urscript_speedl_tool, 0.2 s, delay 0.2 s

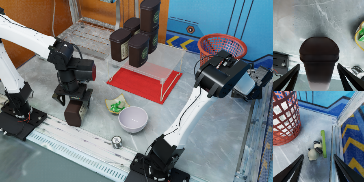R 483 771 834, 29 62 73, 96 -16 -25, 75. L -239 729 704, 2 100 2, 98 -1 -19, 95. Camera 807, 0 68 73, 100 0 0

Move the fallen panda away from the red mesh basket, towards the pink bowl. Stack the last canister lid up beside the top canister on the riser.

speedl(in_tool([-0.005, 0.000, 0.015, 0.00, 0.00, 0.00]), a=5) # right
rq_move(56) # right
speedl(in_tool([-0.005, -0.011, 0.022, 0.03, -0.02, 0.00]), a=5) # left
rq_move(1) # left
